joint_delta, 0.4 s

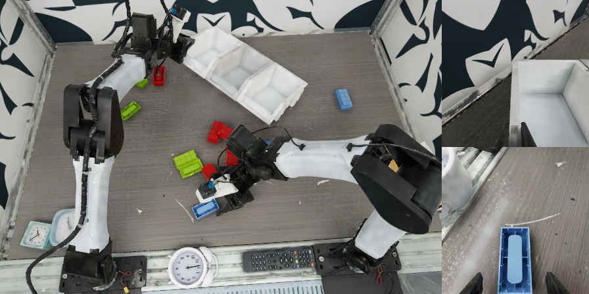R joints 48 102 51 -16 -41 -57, 151 32 36, -31 66 -69, 91 41 -2, 59. L joints -13 144 118 -3 30 14, 641 79 101, 63 -64 -44, -71 -71 3, 11. Camera -47 25 771, 43 -2 -90, -6 -100 0

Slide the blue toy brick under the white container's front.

R507530493544507506495 L501497499500498499489
